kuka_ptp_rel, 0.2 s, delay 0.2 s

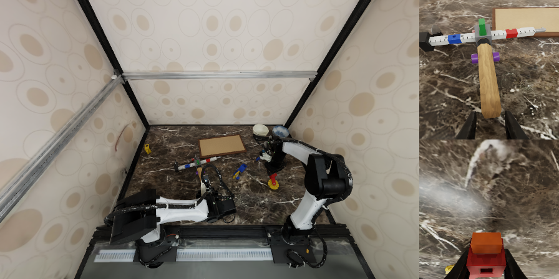R joints 1 108 73 -62 4 -24, 305 -310 45, -14 -6 -99, 42 -91 0, 34. L joints -76 93 48 -42 -54 -84, 197 85 95, 79 16 -59, 18 -98 -2, 34. Camera -55 64 799, 63 -1 -77, -1 -100 0

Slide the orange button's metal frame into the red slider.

R: PTP_REL {A1 -0.07, A2 -0.22, A3 -0.24, A4 0.22, A5 -0.28, A6 -0.17}
R: GRIP(0.0)
L: PTP_REL {A1 -0.01, A2 2.37, A3 1.13, A4 -1.28, A5 0.32, A6 -2.62}
L: GRIP(32.4)
